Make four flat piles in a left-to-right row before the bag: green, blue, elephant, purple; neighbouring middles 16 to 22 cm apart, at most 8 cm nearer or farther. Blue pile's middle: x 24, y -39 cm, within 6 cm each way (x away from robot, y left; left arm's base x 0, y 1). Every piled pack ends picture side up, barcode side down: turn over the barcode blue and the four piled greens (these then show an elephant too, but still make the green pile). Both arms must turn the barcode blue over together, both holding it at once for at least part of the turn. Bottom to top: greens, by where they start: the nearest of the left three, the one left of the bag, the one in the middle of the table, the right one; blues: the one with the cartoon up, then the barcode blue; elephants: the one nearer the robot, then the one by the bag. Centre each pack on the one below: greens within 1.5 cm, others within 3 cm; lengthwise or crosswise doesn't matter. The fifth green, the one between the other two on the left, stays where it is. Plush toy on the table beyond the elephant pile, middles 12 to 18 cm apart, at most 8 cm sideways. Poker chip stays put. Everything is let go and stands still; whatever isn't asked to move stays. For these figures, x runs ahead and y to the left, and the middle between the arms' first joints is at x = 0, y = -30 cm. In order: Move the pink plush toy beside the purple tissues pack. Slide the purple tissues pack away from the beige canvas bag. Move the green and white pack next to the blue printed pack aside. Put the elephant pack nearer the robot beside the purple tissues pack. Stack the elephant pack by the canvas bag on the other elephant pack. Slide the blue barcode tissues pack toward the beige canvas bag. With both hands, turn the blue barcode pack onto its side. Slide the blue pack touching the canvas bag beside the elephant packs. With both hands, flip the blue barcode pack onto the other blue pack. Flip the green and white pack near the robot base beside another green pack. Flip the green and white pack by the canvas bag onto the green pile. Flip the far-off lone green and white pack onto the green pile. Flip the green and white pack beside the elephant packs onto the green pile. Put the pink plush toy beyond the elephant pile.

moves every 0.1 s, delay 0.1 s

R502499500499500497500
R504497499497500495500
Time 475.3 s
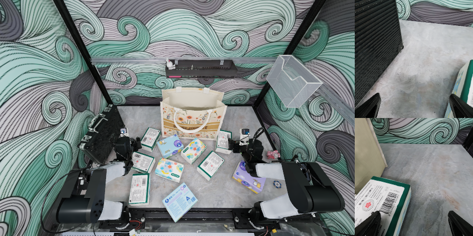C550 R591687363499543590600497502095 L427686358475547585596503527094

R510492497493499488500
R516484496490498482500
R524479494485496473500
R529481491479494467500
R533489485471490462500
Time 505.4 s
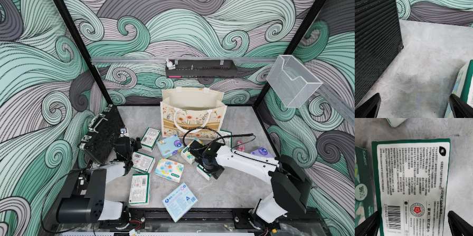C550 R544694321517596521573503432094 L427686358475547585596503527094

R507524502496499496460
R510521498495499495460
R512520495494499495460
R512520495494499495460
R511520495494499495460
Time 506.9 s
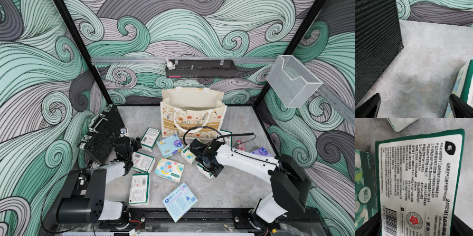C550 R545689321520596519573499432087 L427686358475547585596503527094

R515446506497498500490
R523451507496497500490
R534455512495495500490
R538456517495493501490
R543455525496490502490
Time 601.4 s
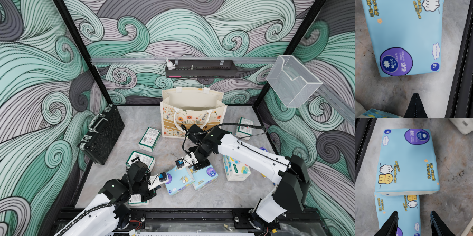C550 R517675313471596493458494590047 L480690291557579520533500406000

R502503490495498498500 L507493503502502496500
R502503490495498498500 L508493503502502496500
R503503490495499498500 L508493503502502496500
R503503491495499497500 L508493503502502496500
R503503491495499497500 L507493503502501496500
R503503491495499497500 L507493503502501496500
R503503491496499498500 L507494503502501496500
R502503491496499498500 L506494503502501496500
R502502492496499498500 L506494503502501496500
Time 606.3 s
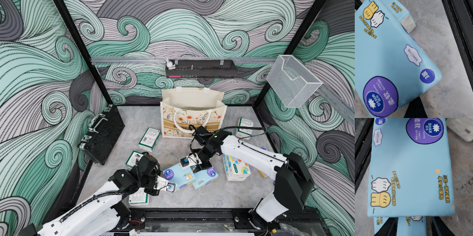C550 R517680312457588481459499591047 L487683294556581515479532408000

R489476490497496510500 L520458516509500489500
R488477490497496510500 L520462516509500489500
R487477490498496510500 L519467516509500489500
R486478490498496510500 L519470515509500489500
R486478490498496510500 L519471515509500489500
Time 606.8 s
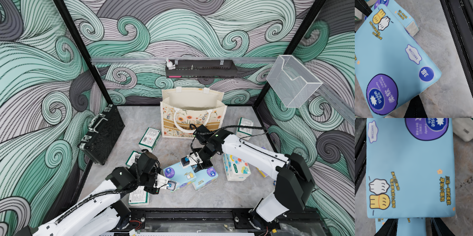C550 R518679313457588481459499591047 L488680295556581516479533408000

R486478490498496510500 L519471515509500489500
R486478490498496510500 L518471515509500489500
R486478490498496510500 L519471515509500489500
R486478490498496510500 L519471515509500489500
R486480490497496510500 L518471515509500489500
R488485490497496509500 L519471516509500489500
R490491490496497507500 L519470517510500488500
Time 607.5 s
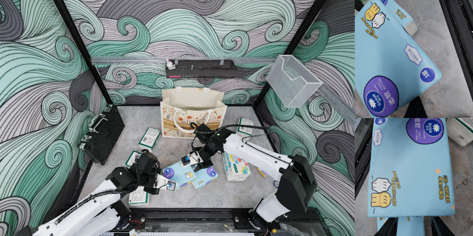C550 R517675312453587481458497590047 L487680294556582515479531407000

R491495491496498505500 L520470518510500488500
R492496492496498504500 L521469518510500488500
R492497492496498504500 L521469518510500488500
R495497493496498504500 L524469519511499487500
R498498494496498504500 L527468520511499487500
R506498496496498504500 L535467522511499487500
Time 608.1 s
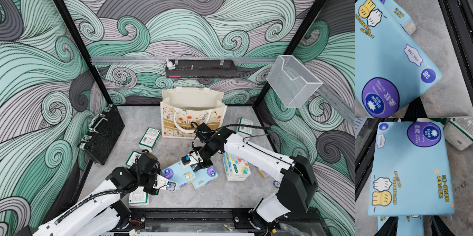C550 R517674312453586480457497590047 L487680294555582514478530407000

R513498498496498504500 L542466525511498486500
R523499501496498503500 L552463529512497485500
R530502501496498502500 L558462530512496484500
R536505501495498501500 L563461531512496484500
R540508500495498500500 L566459532511495483500
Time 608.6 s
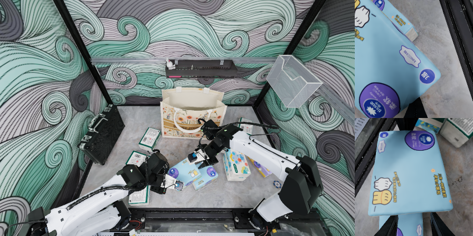C550 R525672315450584481456494589047 L497681295553584514477530407000

R542509499494498499500 L567459532511494483500
R543509498494497499500 L568459531510494482500
R540509495493497498500 L565459530510494482500
R537509492493497498500 L562459529510494482500
R530509490492497498500 L555460526510495483500
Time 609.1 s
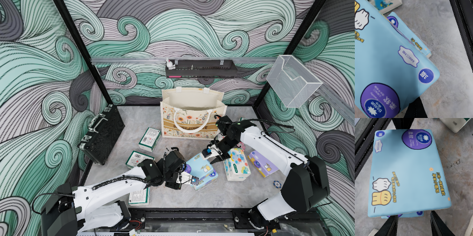C550 R540672321449584482455492589047 L512680300552584516479530407000

R525509488491498498500 L550461524510495483500
R518511486491498498500 L543463523510496482500
R513514485490499497500 L537466521509496482500
R508519484489499497500 L534470520509497483500
R507524483489500497500 L532474519509497483500
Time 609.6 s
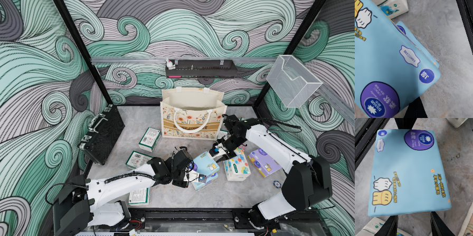C550 R545672322449584482452489587047 L517681302552583517481531407000

R507529483488501497500 L532478519509497483500
R506531484489501497500 L532481519510497482500
R506529486489502497500 L532479519510498482500
R505527486489502497500 L532478519510498482500
R505523486489501497500 L532475519510498483500
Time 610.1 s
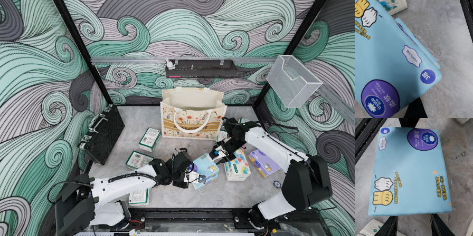C550 R545677322449584482452490587047 L517684302553583517482531407000

R504520485489501497500 L531474519510498483500
R504518485488501497500 L531474518509498484500
R504517484488501497500 L530474518509498484500
R505518485488502496500 L527477516508498486500
R507518486489502495500 L524481515507498487500
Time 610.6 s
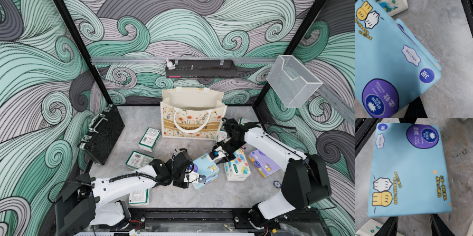C550 R546678322449584483452489587047 L518684302553583518482532407000

R511519488490502494500 L518487511505498491500
R515520491491503492500 L511493507504498494500
R521519494491503492500 L505493504503498494500
R526517496491503492500 L499492500503498495500
R528515497491502492500 L495489499503498495500
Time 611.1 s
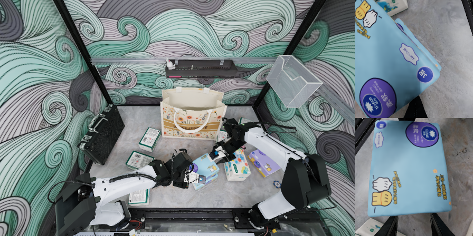C550 R547679323450585483452489587047 L517685302554582518482532407000

R529512498492502492500 L493486498503498495500
R524507497492501492500 L496484499502498496500
R521505494492501492500 L497485499501498498500
R520493492492501492500 L498475499
R520482492491501491500 L498461500
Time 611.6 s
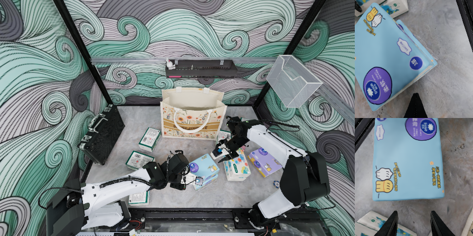C550 R550676325449584483452489587047 L514682300555581519482533407000

R522474491492506494500 L497453501500496497500
R522474488491511496500 L494455501499493497500
R525479479490523504540 L482475497493486501540
R523478477491534512540 L474491496489479503540
R522476474491545522530 L462500496484468504540
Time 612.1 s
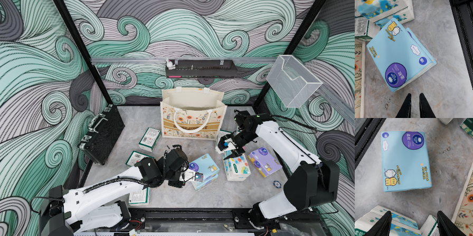C550 R555663324441580492468485593086 L511670299554582520490530405038

R519474477492550530509 L455503497482460504540
R516472482492548536505 L445508496479451505540
R514470486493545540500 L438513494477445507529
R512473490493536539500 L432516492476439507513
R511477492493528537500 L429516492476436507505
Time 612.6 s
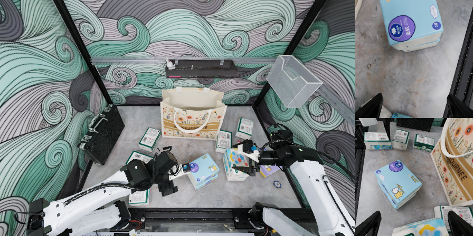C550 R562648314420547536531482593094 L493672296538590524540507409092

R509485497492518528500 L428516490478434507500
R508493500492512521500 L429516490480435508500
R506503503490507513500 L433515489483439508500
R505509503490505508500 L436514489485442509500
R505512504491505504500 L445512490488450508500
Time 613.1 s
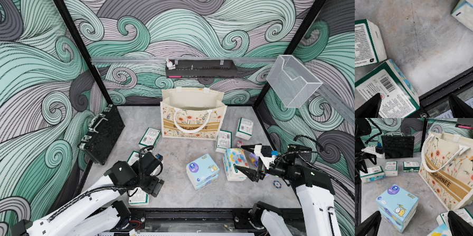C550 R563639312415525547546491588094 L468677293513597520593495463092

R506515505491505502500 L452512490491457508500
R507516505491505501500 L464517493494468507500
R507517505491505500500 L473522495496476506500
R507517506491505500500 L483522499498485504500
R507518506491505500500 L491519503500491503500
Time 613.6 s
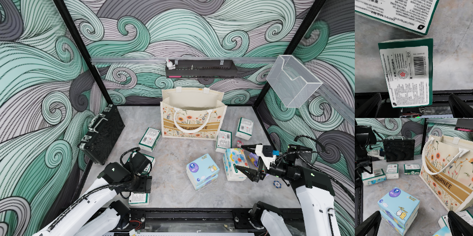C550 R563639311415524547546492588094 L456684289501599512600499502093

R507518506491505500500 L496510506503495502500
R508518505491505500500 L498504506503497502500
R507518505491505500500 L497501506503497502500
R507518505491505499500 L496500504502498502500
R507518505491505499500 L496500503502498502500
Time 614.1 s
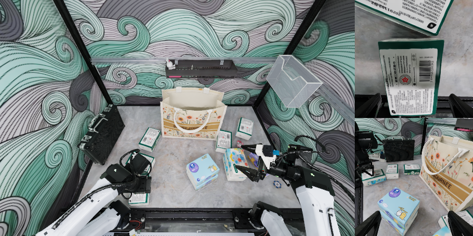C550 R563639311415523547546492588094 L456687290501599513600498504093

R507518505491505499500 L496501503501498503500
R507518505491505499500 L496501502501498503500
R507518505491505499500 L495501502501498503500
R508518505491505499500 L495500502502498502500
R508518506491505499500 L495500502502498502500
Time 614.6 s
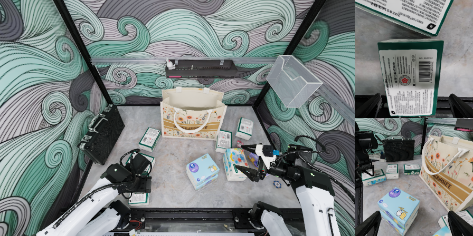C550 R563639311415524547547492588094 L456687290501599512600498504093

R507517505492504499500 L495500502502498502500
R506516504493504499500 L495500502501498503500
R506516504493504499500 L496500502501498503500
R505515504493504499500 L496500502501498502500
R505514504494504498500 L496500502
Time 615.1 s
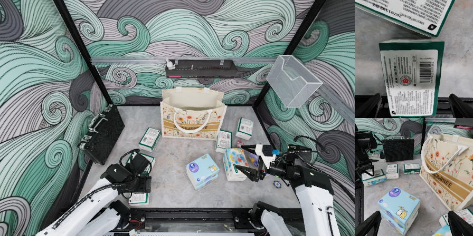C550 R563640312415524547547494588094 L455687290501599513600499504093

R505514504494504498500 L497500502
R506513504494504498500 L497500501
R506514504494504498500 L497500501
R506514504494504498500 L497500501
R506514504494504498500 L497500501
R505514504494503498500 L497500501
R505514504494503498500 L497500501
R505514504494503498500 L498500501
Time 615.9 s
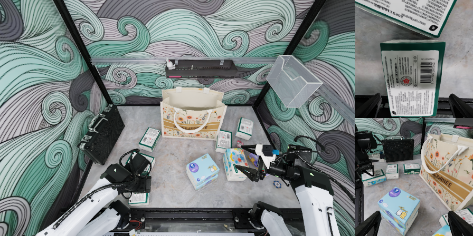C550 R563639312415524547547494588094 L455687291500599513600499505093

R506514504494504498500 L498500501
R506514504494504498500
R505513503494503498500
R505512503494503498500
R505512503495503498500
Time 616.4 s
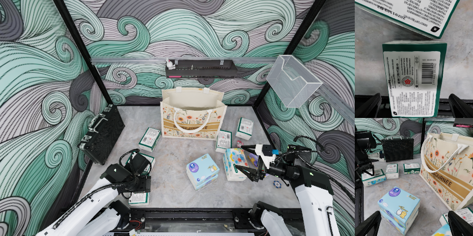C550 R564640312415524547548496588094 L455687291499599514600500505093

R505511503496503498500
R504510503496503498500
R504510503496503498500
R502509503497502498500 L500503501
R501509503497502498500 L500506502
R496507503498501499500 L501511503
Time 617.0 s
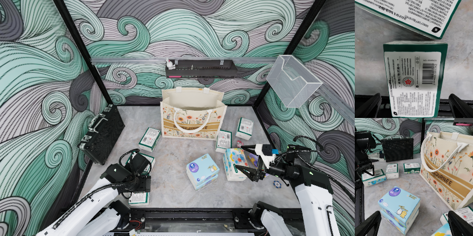C550 R564640312415524547548496588094 L454687291499599513600500506093

R492504503498500500500 L501514504500499500500
R486501504499499501500 L502518505
R484497507500499503500 L502520506
R480495510501498505500 L503523507
R479491513502498507500 L503524509
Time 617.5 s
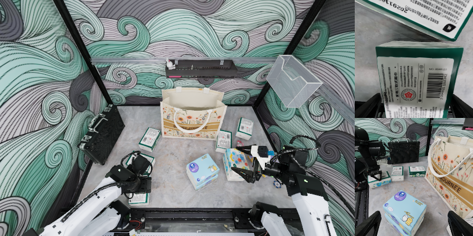C550 R556640310411520540540496592094 L454695291498599511600502508093

R476486514503496509500 L503519509503501499500
R475482515504496511500 L503513508503501499500
R474478515505494513500 L504505507503502498460
R474477516505493515500 L504502506503502499460
R474476515505491516500 L503501504502502499460
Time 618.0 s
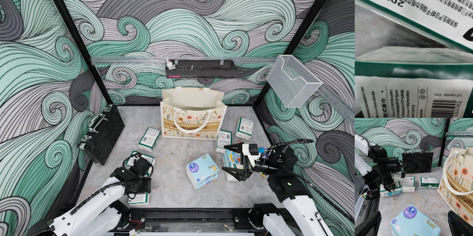C550 R544636310403507524524500597094 L454700292498599512600501509081

R475474512505490517500 L503501504502502499460
R478471508506489516500 L503501504502502499460
R480469504507489516500 L503501504502502499490
R482471500508491514500 L502495503502502499490
R483473497508493512500 L502490501502502499490
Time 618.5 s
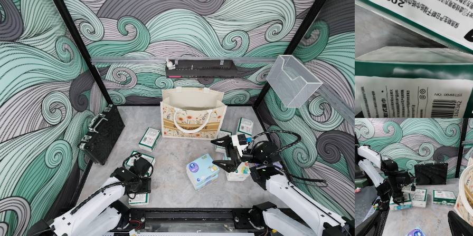C550 R533634314400493505504507600094 L454701292498599512600501509081

R484475496508497510500 L499470497502502499490
R484478500506500508500 L497450492
R488480505504503506500 L497441491502502499490
R493483510502506506500 L495446487
R497488513501507505500 L498465486498503498490
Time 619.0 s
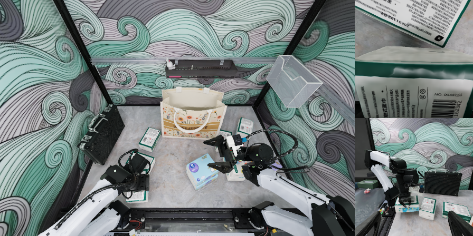C550 R527630310401488495494501600094 L454685293501598519600497509081

R499491513500507504500 L503478489499504495490
R499491513500507504500 L515477497505506486490
R499491513500507504500 L526470504510509478490
R499491513500507504500 L537459510516512470490
R499491513500507504500 L545453515520516465490
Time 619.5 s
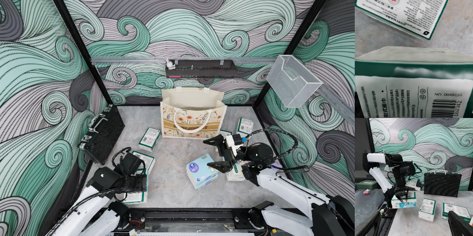C550 R527629310401487495495501600094 L456677291514596524599484506081

R500491512500507504500 L555444520527522460490
R500491512500506504500 L562436523533526457490
R500491512500506504500 L569427525540532455490
R499491512501506504500 L571422525545535455490
R500491512501506504500 L571419523549538457490
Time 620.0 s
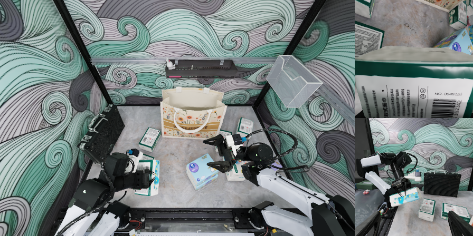C550 R527630310401487495495501600094 L474661299560567543580445474081

R500490511501506504500 L570412521554539458490
R500490511501506504500 L567406519558539462490
R500490511501506504500 L564402516561539465490
R500490511501506504500 L559404511562537469490
R500490511501506504500 L554407506563535471490
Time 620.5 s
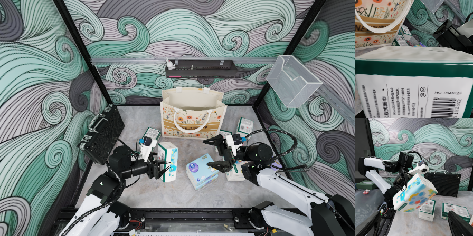C550 R527630310401487495495501600094 L496642310591520536541445427081

R500490511501506504500 L547413499561532474490
R500490511501506504500 L540417493559528477490
R500491510500506503500 L533423488553522481490
R500494508500505502500 L526429483546516483490
R500497505499503502500 L518441479536511486490
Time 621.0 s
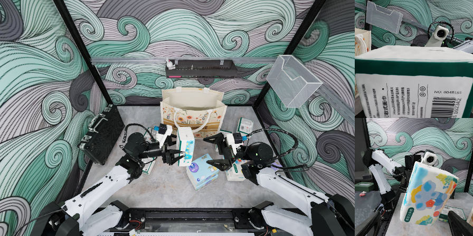C550 R527628312401485499499500600094 L512627316599493512510477403081

R500498503 L514459483525507490490
R500499502 L508472487517504494490
L504476490514503495490
L501476492513503495490
L501478492512502495490
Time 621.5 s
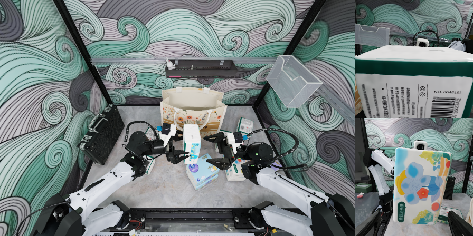C550 R527627313401484500500500600094 L515622314599488506505489401081

L501478492511502495490
L501478492511503495490
L501478492511503495490
L501478492511502495490
L501478492511502495490
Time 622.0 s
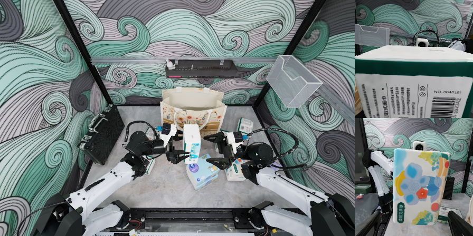C550 R527627313401484501501500600094 L516622314599488506505489401081

L500478492511502495490
L500478491511503495490
L500478491511503495490
L501478491511503495490
L501478491511503495490
L501478491511503495490
L501478492511502495490
L501478492511502495490
L501479492511503496490
L501479492511503496490
L501479492511503496490
L501480492510503496490
L501480491510503496490
L500483492509502496490
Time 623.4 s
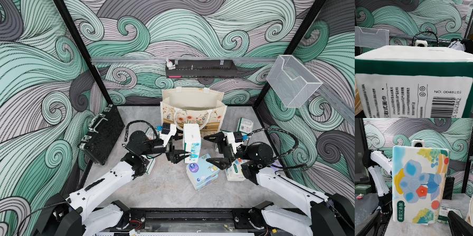C550 R527627313401484501501501600094 L516620314599487505504492400081

L500485492508502496490
L500486492508502497490
L500486492508502497490
L500487492507502497490
L500487493507502497490
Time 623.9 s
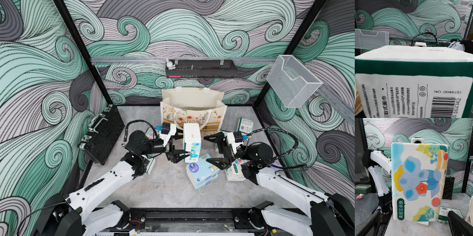C550 R527627313401484501501501600094 L516620314599486505504493400081

R497501500 L500487493507502497490
R493501501498499500500 L500487492507502497490
R488501503496498500500 L500487492507502497490
R484501506494498501500 L500487493507502497490
R483497506496500501500 L500487492507502497490
R483490506498501502500 L500487493507502497490
